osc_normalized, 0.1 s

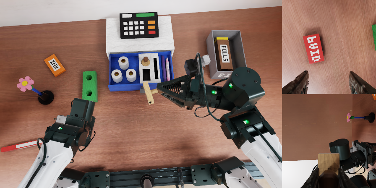R 242 -36 326, 28 96 -9, -2 -9 -100, 20. L 195 234 83, 27 16 -95, 94 -27 22, 43. Camera 72 30 786, 32 -2 -95, -7 -100 0

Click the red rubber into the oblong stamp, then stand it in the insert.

[0.000, 0.000, 0.000, 0.000, 0.000, 0.000, 1.00, -0.012, 0.007, -0.051, -0.004, 0.048, 0.060, 0.09]
